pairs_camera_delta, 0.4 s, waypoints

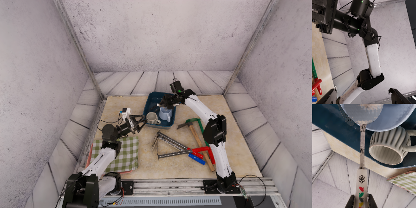R 34 9 933, -67 29 68, 15 95 -26, 15. L -66 85 718, 89 -43 16, -8 -47 -88, 70. Camera 896, -1 -66 -75

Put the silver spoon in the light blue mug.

R: position x=+3 y=+26 z=+45 rotation rx=-0.1 ry=-1.2 rz=+0.3 grip=-15 | L: position x=-3 y=+13 z=-6 rotation rx=+0.1 ry=+1.8 rz=+0.4 grip=+1
